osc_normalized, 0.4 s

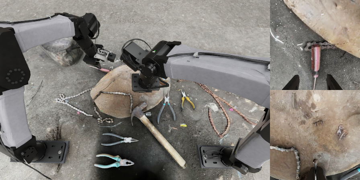R 259 -37 324, 14 10 -98, 8 -99 -9, 4. L 423 180 270, 2 -19 -98, -96 28 -7, 45. Camera 37 -12 808, 40 1 -92, 3 -100 0

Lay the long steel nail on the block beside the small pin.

[0.050, 0.125, -0.008, -0.045, 0.016, 0.428, 1.00, 0.000, 0.000, 0.000, 0.000, 0.000, 0.000, 0.04]
